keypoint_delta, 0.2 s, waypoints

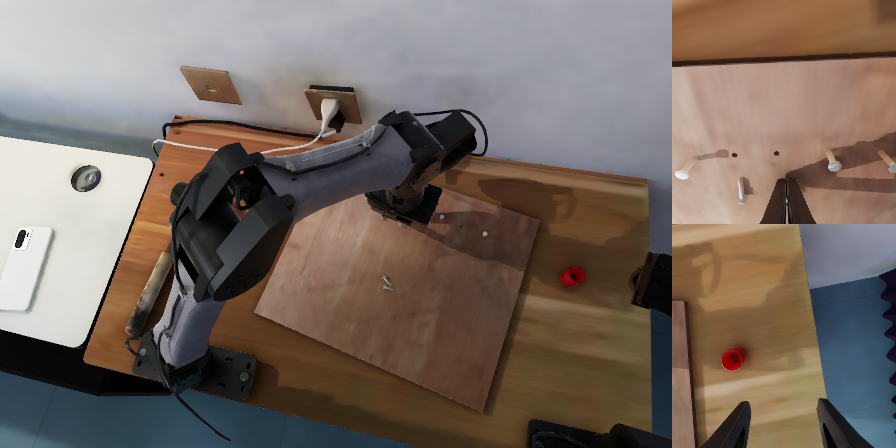R 374 613 114, 12 95 30, 93 0 -37, 51. L 48 713 265, 2 100 1, 91 -1 -42, 3. Camera 738, -9 94 33, 100 10 0

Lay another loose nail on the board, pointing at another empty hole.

R500500500496500501504500498 L498495504493500500500500495
